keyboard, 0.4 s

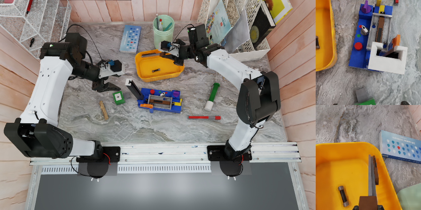R 23 657 454, -79 54 28, 11 -34 94, 18. L -163 594 284, 67 74 1, 2 -1 -100, 56. Camera 808, -1 95 30, 100 1 0

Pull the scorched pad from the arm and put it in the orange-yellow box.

R> d19 f40 s2 k3 e5 l13 x3 L> r1 x1
